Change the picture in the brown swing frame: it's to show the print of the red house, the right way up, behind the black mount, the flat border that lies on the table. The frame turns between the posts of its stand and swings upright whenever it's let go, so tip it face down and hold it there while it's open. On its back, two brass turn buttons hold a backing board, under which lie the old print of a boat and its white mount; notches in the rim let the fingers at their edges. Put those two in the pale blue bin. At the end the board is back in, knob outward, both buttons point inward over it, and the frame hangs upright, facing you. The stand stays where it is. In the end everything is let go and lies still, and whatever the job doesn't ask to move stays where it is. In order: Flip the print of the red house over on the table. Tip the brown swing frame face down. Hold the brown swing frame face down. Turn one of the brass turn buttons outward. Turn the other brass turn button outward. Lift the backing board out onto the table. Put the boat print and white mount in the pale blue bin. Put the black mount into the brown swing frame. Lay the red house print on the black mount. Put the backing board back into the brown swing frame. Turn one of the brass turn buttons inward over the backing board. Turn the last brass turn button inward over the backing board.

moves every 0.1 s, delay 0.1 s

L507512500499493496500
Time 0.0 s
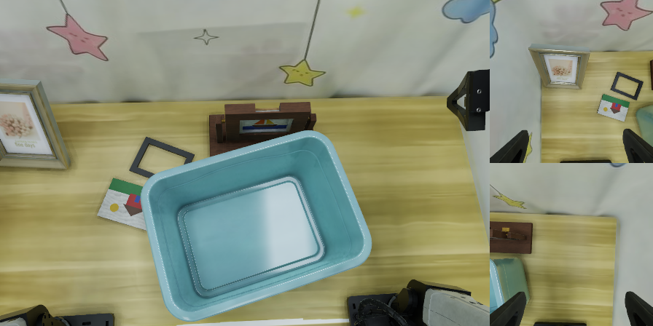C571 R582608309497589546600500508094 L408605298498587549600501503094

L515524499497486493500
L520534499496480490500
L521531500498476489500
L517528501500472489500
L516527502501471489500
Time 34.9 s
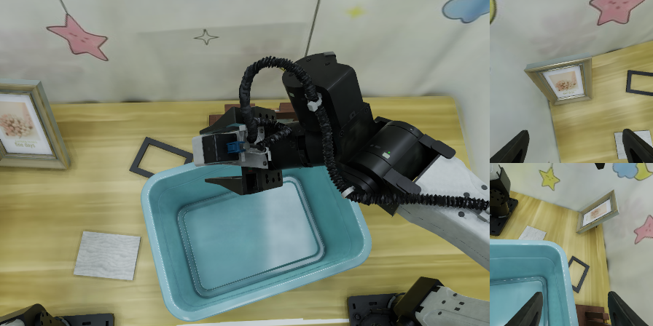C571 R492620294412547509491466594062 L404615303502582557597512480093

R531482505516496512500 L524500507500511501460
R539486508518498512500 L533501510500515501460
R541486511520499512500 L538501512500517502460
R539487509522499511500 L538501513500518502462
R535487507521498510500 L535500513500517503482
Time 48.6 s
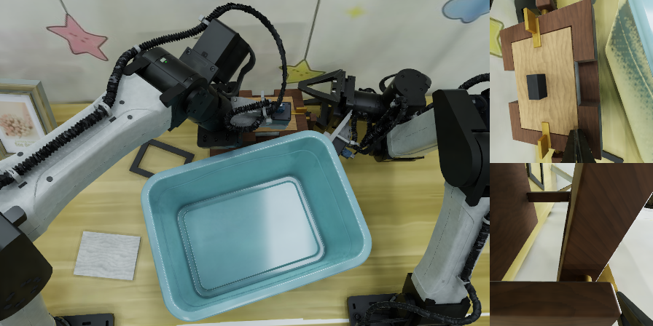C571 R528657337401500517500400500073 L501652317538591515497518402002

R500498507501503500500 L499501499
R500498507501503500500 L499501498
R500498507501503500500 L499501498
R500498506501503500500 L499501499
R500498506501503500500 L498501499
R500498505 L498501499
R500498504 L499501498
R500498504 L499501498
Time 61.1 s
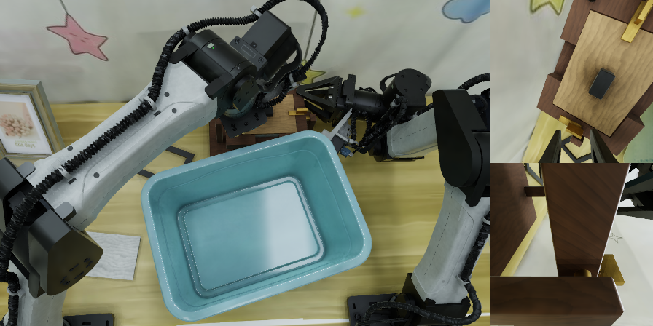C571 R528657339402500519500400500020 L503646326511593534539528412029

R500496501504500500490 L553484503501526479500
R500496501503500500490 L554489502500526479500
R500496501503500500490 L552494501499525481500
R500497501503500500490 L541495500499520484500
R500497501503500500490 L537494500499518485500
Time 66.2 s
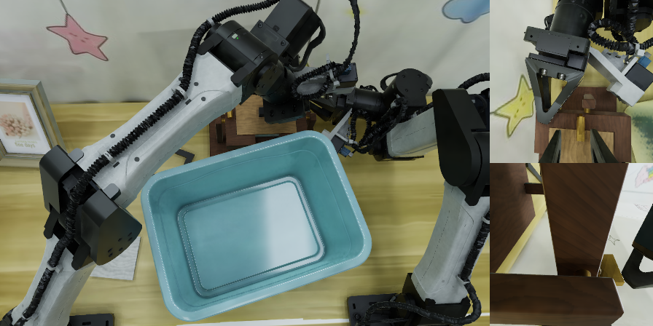C571 R528656339402499519500400495020 L529647328549585517507516402029

R500502500 L505498498500504497500
R500502500 L504498499500503497500
R500502500 L504498499500503497500
R500502500 L504498499500503497500
R500502500 L505498498500503497500
R500502500 L505498498500503497500
L504498499500503497500
R500502500 L504498499500503497500
L504498499500503497500
L504498499500502497500
L504498499500502497500
L504498499500502497500
L504498499500502497500
L504498499500502497500
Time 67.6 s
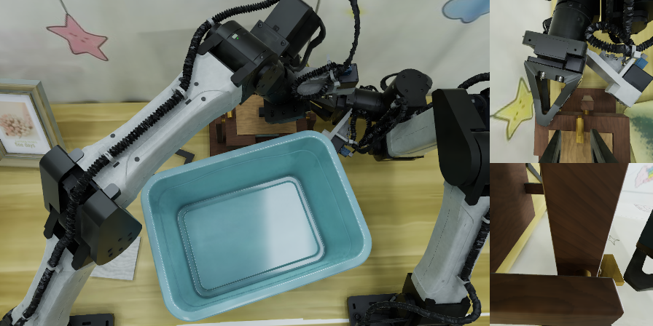C571 R528656339402499519500400495020 L529647327550585517506516401029

L504497498500502498500
L503496499
L502496499
L501496500
L501496501
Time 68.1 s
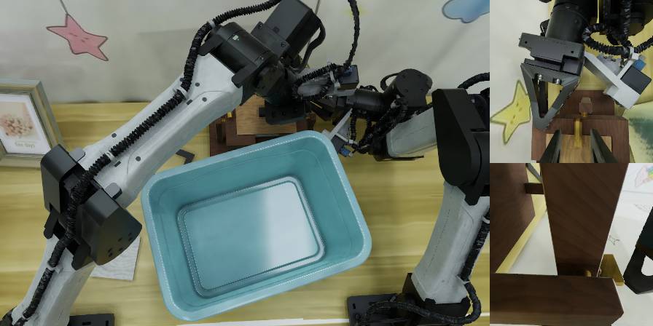C571 R528656339402499519500400495020 L530648327551584516505515401029

L500498501
L500500501500500499500
L500503501499500500500
L500505500
L501505500
L501508500498500501500
L500511499
L500513500497500502500
L500516499497500502500
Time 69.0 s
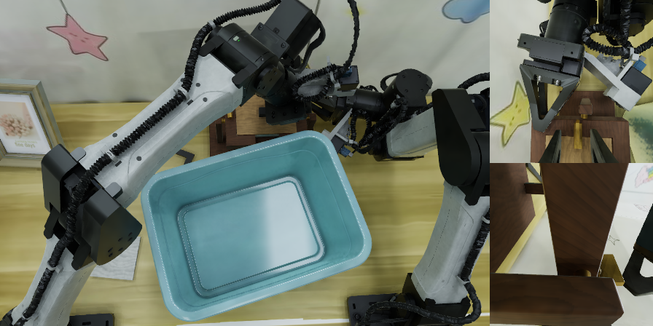C571 R528656339402499519500400495020 L530648327552584515505515401029

L500517499497500502500
L500515499497500502500
L500516500497500502500
L501518500497500502500
L500517500497500503500
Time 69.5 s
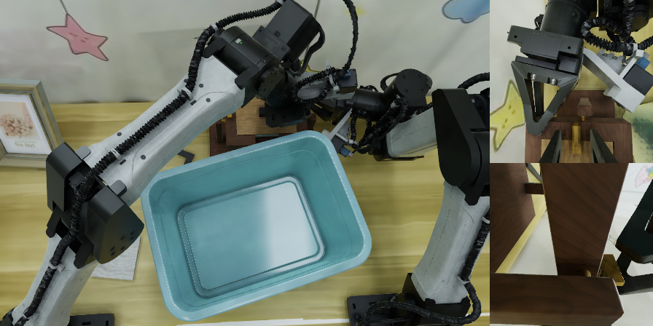C571 R528656339402499519500400495020 L530651327550585514505513401029

L500517500497500502500
L500516500497500502500
L500515500497500502500
L500515499497500502500
L500515500497500502500
L500515500497500502500
L500515499497500502500
L500500500500500500500
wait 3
L500500500495493499482
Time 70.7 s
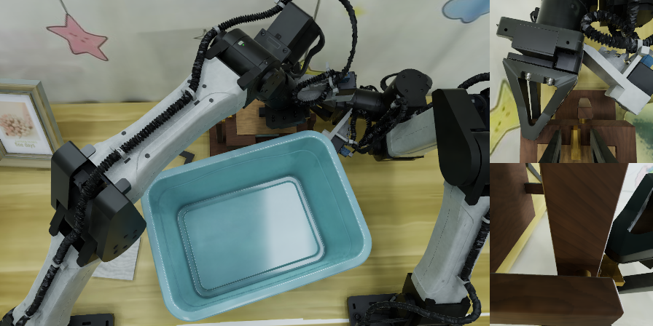C571 R528656339402499519500400495020 L530653327550586513505512401029

L500498500491486498482
L500498500492487498485
L500498500494491499494
L500498499496494499500
L500498499497496499500
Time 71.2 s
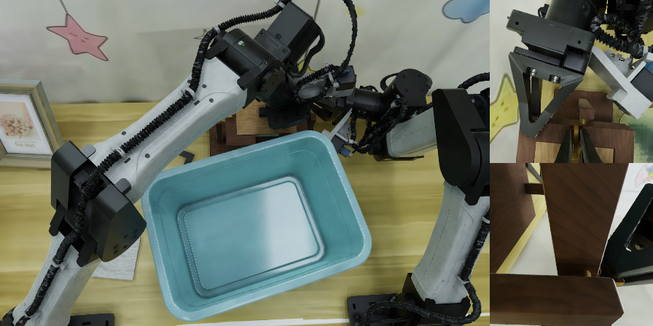C571 R528657339402499519500400496020 L530653327550586513513508401009

L500498499497496500500
L500498499493490498490
L500498499489483497490
L500498499485477496491
L500498499483474496491
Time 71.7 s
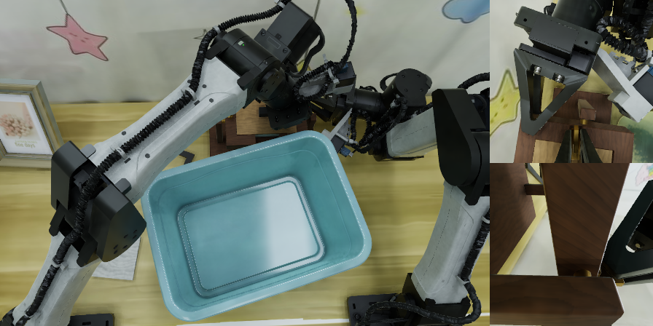C571 R528657339402500519500400498020 L530653327550586514523502403009

R500499500503500500490 L500498498482473496491
R500499500504500500490 L499500498482472496504
R500497500506500500490 L499500498481470495500
R500497500507500500490 L499500497481470496500
R500498500504500500490 L499501497484470497500
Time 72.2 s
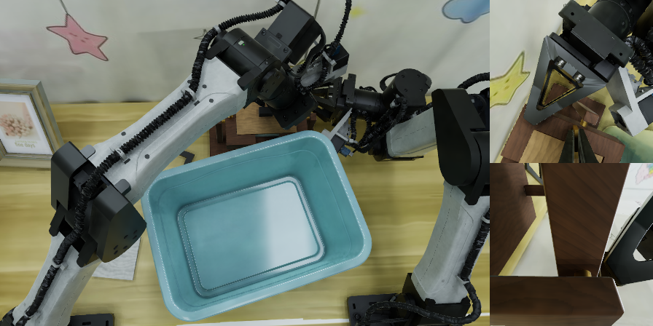C571 R528657339402500519500400498020 L530652328550586515551485415005

R500499500503500500490 L499501498487470499500
R500499500503500500490 L497501500489469500500
L497501500491469501500
L497501500492468501500
L497501500493468501500
